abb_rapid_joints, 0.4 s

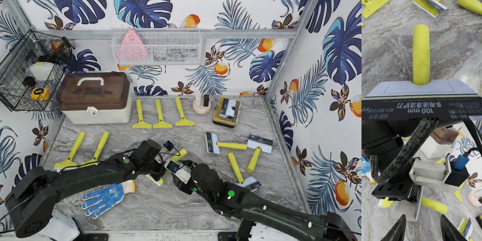R joints 56 54 30 -3 14 -20, 214 -56 175, 68 59 -44, 74 -54 40, 50. L joints -49 90 54 -15 1 -2, 266 -4 93, 40 -48 -78, -74 -67 3, 23. Camera -128 -61 883, 62 -1 -78, -1 -100 0
T_ROB_R: MoveAbsJ [56.5,53.6,30.2,-3.4,14.1,-20.4], vmax, fine, tool0;
T_ROB_R: g_MoveTo 49.7;
T_ROB_L: MoveAbsJ [-48.9,89.7,54.1,-15.0,0.8,-1.9], vmax, fine, tool0;
T_ROB_L: g_MoveTo 22.6;

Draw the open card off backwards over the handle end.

T_ROB_R: MoveAbsJ [56.4,54.6,30.3,1.3,20.5,-20.0], vmax, fine, tool0;
T_ROB_R: g_MoveTo 49.8;
T_ROB_L: MoveAbsJ [-47.9,86.4,55.5,-11.7,-2.1,-1.8], vmax, fine, tool0;
T_ROB_L: g_MoveTo 0.0;
